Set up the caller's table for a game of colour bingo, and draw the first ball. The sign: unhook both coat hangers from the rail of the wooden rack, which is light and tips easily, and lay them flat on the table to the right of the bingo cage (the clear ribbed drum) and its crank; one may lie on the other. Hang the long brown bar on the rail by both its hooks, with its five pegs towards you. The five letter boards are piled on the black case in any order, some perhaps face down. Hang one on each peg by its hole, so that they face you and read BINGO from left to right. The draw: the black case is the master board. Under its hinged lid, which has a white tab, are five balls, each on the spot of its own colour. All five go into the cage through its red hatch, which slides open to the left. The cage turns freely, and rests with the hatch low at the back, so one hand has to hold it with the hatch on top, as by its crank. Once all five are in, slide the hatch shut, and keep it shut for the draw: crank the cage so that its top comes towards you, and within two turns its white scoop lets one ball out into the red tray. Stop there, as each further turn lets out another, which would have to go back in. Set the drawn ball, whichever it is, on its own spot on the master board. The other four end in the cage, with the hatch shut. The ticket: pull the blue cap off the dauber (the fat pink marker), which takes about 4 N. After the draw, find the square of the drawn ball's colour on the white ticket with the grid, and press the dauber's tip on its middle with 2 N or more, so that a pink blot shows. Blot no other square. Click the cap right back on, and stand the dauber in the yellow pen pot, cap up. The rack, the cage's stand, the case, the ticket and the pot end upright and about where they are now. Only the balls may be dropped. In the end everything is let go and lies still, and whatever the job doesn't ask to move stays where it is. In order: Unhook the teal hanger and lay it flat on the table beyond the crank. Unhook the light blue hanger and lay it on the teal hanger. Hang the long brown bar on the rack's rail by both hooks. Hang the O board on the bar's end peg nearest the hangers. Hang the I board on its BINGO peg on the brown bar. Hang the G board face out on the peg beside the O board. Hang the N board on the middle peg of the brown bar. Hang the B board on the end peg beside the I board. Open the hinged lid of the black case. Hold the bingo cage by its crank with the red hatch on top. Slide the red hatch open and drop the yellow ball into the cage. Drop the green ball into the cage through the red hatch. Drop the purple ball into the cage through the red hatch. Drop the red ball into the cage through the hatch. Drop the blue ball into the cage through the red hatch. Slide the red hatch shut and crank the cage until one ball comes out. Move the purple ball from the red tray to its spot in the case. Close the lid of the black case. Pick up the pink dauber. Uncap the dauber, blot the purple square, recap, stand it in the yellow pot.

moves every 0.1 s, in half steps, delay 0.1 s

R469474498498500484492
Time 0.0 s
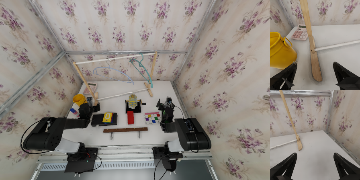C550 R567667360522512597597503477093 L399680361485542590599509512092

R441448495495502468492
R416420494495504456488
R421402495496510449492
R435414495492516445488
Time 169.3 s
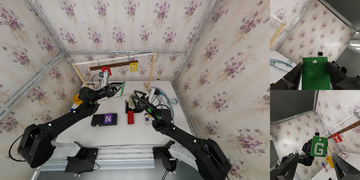C550 R494599327426449544515551584083 L483593340592468522499441419064

R486476512502504507500 L504448479517512488490
R485480513500504506500 L504452482517510488490
R490482510500504506500 L503458483514510491490
R496484507501504504500 L500466483513508493490
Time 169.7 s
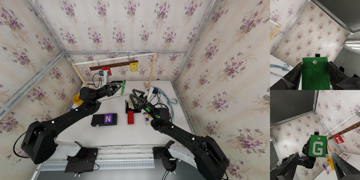C550 R491597328427448545514552584083 L484589340591463519494443418064

R499486507501504504500 L498470484513506496490
R499486507 L498474484511504497490
R499486507 L500476486510504498490
R500486506 L500476486510504498490
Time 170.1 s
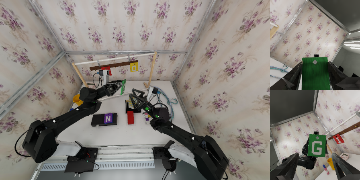C550 R491597329428448545514552584083 L484588339591461517492444417064

R499490504 L500480489510504498490
R500494503 L500486492507504498490
L500496494
hold
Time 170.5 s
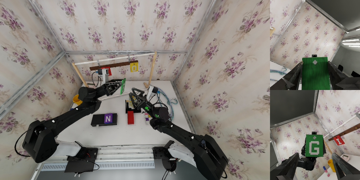C550 R491596329429446546514552584083 L484584337590459514490448415064

L501504501
L501504504
L501504504
hold
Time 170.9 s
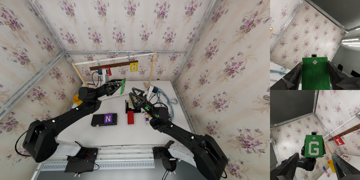C550 R491595329429446546515552584083 L484585337591460513489449415064

hold
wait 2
R483492503
R469486506499496501500
R466486509
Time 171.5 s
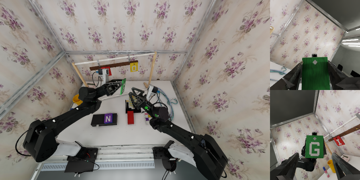C550 R490594329429446545514552585083 L484585338591460513489448415064

R470494513
R476498513494500500500
R478498512
R480500512
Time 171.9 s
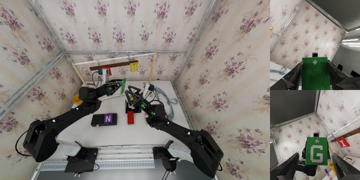C550 R485592330429444543511551585083 L484585338591460513489448415064

R482504513
R482506513494502497500
R479506513494500497500
R479506513494500497500
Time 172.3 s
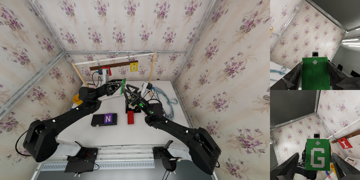C550 R483590331430444543511552585083 L484585338591460513489448415064

R485508510496500496500
R489510509496502496500
R494512506496502496500
R494510506496500496500
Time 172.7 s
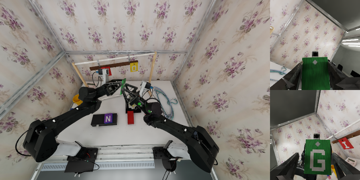C550 R481589332430444543511552585083 L484585338591460513489448415064

R494512506496500496500
R494512506496500496500
R494510506
R496508504
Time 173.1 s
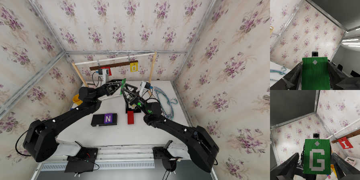C550 R481590332429444544511552585083 L484585338591460513489448415064

R497506503
hold
hold
hold
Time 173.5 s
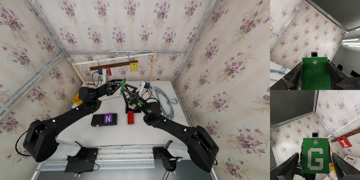C550 R480591333429446545512553584083 L484585338591460513489448415064

hold
R501498499500500500472
R501498499500500500472
R501498499500500500484
R501498499500500500492
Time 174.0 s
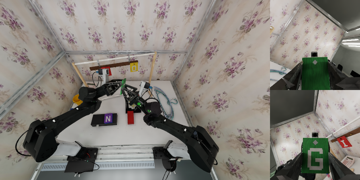C550 R480591333429446545512553584063 L484585338591460513489448415064

R501498499500500500492
R501500499500500500492
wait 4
L500500500500498500520
L500500500500498500520
L499500499500500500514
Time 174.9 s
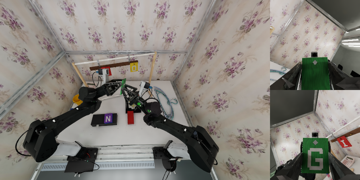C550 R480591333429446545512553584063 L484585338590460514489448415075

R503496497
R503494497 L499500496
R503494497 L499500496
R503496497 L470504496
R503496497 L441510498
R503496497 L446510495
